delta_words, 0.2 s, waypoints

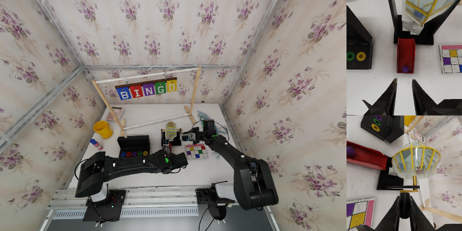R 86 656 386, -72 55 43, -6 -66 75, 17. L -35 697 248, -5 84 54, 100 1 8, 31. Camera 791, 1 77 64, 100 -1 0

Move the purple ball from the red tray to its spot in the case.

R left 1 up 8 away 9 tipaway 5 tipleft 1 close 5 L right 0 tipleft 1 close 1
